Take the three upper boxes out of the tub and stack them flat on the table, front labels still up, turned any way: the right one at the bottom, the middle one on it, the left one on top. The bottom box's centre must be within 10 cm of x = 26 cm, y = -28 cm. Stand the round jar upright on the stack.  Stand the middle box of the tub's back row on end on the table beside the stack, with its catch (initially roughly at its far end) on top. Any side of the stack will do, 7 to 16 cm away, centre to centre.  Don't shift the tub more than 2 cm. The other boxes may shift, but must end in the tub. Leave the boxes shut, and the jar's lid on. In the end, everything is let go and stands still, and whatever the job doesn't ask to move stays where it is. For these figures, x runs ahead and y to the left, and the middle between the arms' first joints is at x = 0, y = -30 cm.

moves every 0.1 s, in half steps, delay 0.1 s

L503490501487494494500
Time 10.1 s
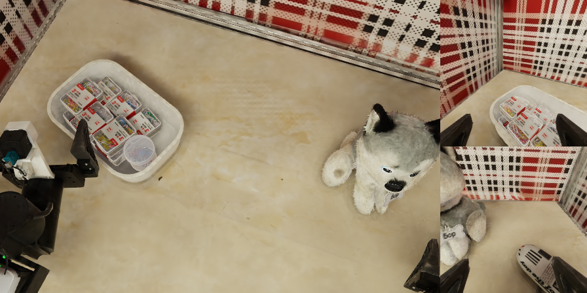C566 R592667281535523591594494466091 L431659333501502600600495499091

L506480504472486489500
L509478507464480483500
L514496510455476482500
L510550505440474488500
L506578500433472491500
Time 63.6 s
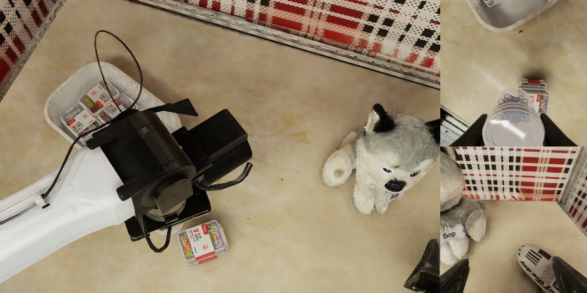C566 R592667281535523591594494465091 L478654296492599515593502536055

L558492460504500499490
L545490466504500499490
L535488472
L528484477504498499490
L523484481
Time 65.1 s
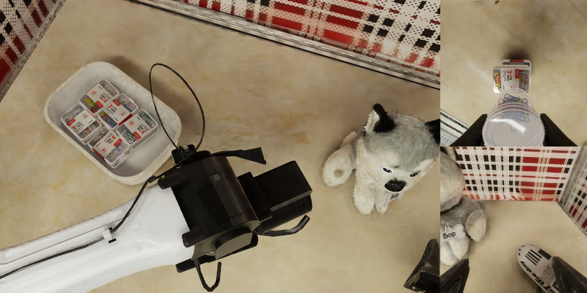C566 R592667281535523591594494465091 L493658287494598516595500531055

L500490500
L498490501
L498490501
L498490501
L498490501
L498490501
L498490501
L498492501
L500492500
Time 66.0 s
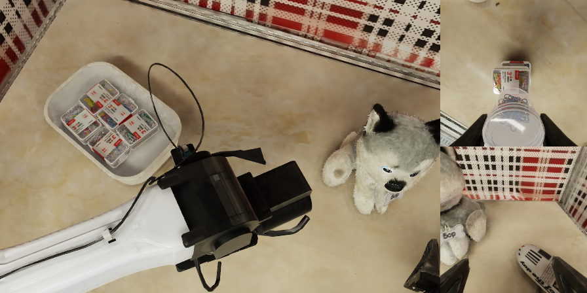C566 R592667281535523591594494465091 L493658288494598517595500532055

L500496500
hold
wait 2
L496526512
L493552526502502499490
L493558526
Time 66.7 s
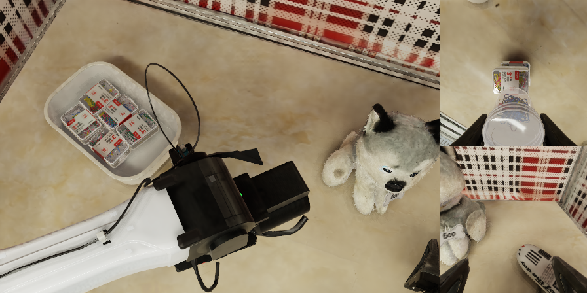C566 R592667281535523591594494465091 L493658288495598518595499532055

L498548530
L508526527504504494490
L510518522504504494490
L506510515
L502506512
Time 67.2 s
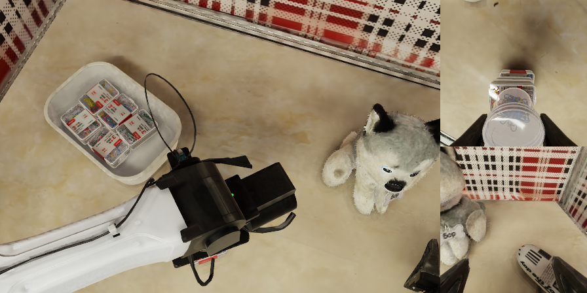C566 R592667281535523591594494465091 L491667291494598518595499533055

L502502510500502500527
L501500508500502500527
L502482499500502500519
L505462490
L496438501502496499500
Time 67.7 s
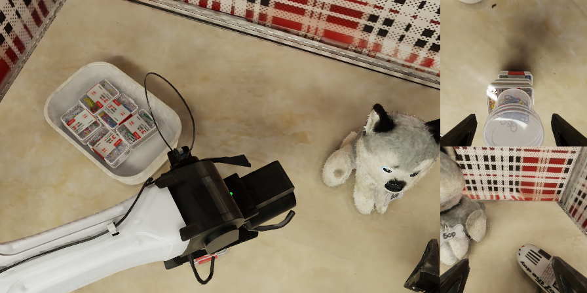C566 R592667281535523591594494465091 L491667291495598519595498533081

L484422514504490499500
L465448538503486501500
L451480557503486501500
L443510572501486504500
L447522575501490504500
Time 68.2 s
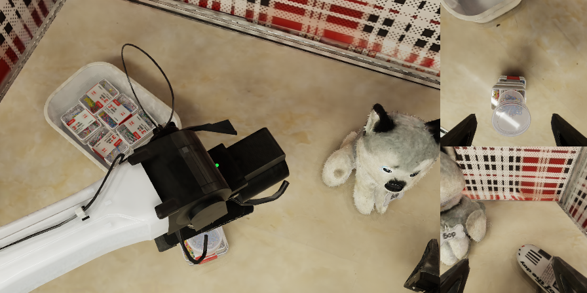C566 R592667281535523591594494465091 L488657298497598522592494539081

L457526573503494501500
L464524575504496499500
L462526576504496499500
L460526577504496499500
L460530577504498499500
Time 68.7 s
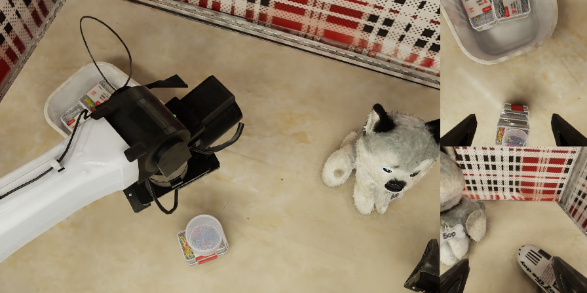C566 R592667281535523591594494465091 L477660313495597523588493548081

L457534575502498499500
L457538573502498499500
L456540572500496500500
L453546570500496500500
L453550569498496501500
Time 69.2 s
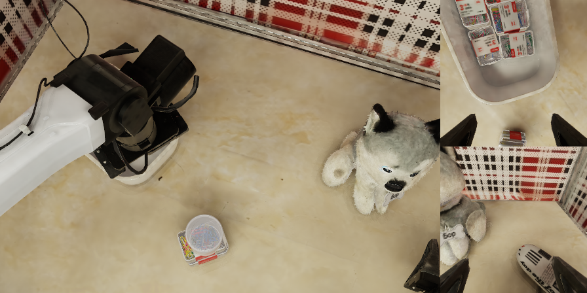C566 R592667281535523591594494465091 L467662326495596527584489553081

L453552569498496501500
L452552567497496499500
L452550567499496498500
L452548567499496496500
L457546563499498496500
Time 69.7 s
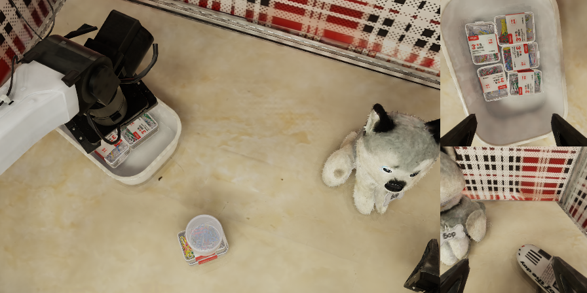C566 R592667281535523591594494465091 L455667339492595529579488560081

L465544556499498496500
L477538549
L487530545500502494500
L492524541502502493500
L495524538500502494500
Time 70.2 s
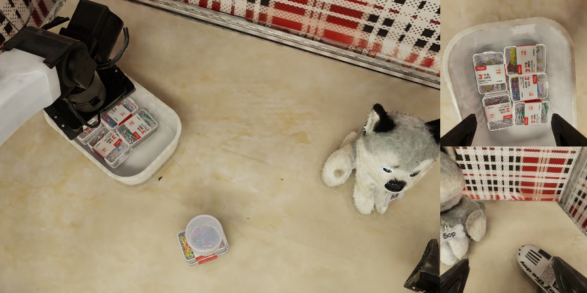C566 R592667281535523591594494465091 L444671348491595529576488564081

L500524530
L506528523498504494500
L510534516498504494500
L511538513499504496500
L508544510497504497500
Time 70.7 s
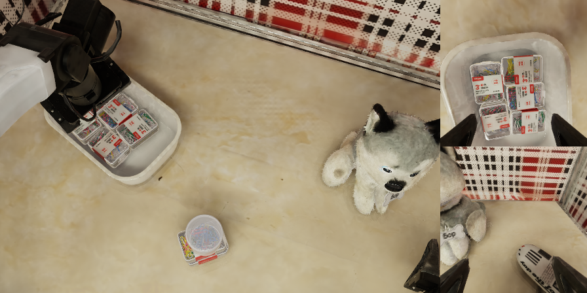C566 R592667281535523591594494465091 L442672351492595531575485564081

L507548506495504498500
L507542506495504498500
L507538506495504498500
L506536504493504498500
L506536504493502498500
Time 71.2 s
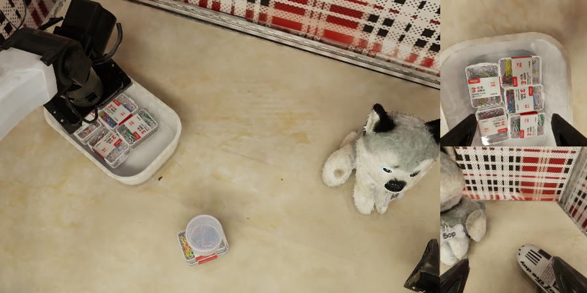C566 R592667281535523591594494465091 L443674352492594533575484564081

L505536502493502498500
L505534502493502498500
L505528502493502498500
L504516500
L503504501
